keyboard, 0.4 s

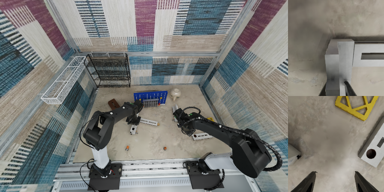R 304 744 289, 31 93 21, 61 -3 -79, 63. L -88 770 341, 0 100 1, 97 0 -25, 26. Camera 799, -1 77 63, 100 1 0

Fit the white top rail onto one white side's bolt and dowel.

R> d35 s10 i6 e13 l6 L> x1
